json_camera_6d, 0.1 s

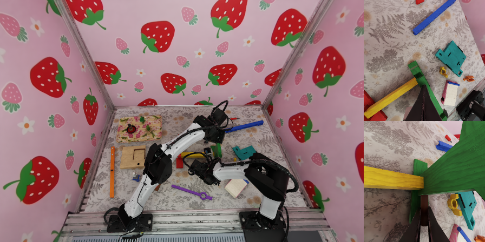R 194 240 912, 38 -14 92, 87 -29 -40, 14. L 192 99 866, 42 35 83, 83 21 -51, 0. Camera 893, 0 -63 -78
{"right": {"position": [0.194, 0.240, 0.912], "rotation": [-0.323, -0.946, -0.010, 0.869, -0.292, -0.400], "gripper": 0.014}, "left": {"position": [0.192, 0.099, 0.866], "rotation": [0.353, -0.912, 0.208, 0.834, 0.206, -0.512], "gripper": 0.000}}

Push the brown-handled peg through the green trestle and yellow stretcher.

{"right": {"position": [0.192, 0.240, 0.912], "rotation": [-0.325, -0.945, -0.018, 0.871, -0.292, -0.394], "gripper": 0.028}, "left": {"position": [0.189, 0.110, 0.872], "rotation": [0.365, -0.898, 0.246, 0.841, 0.205, -0.500], "gripper": 0.000}}
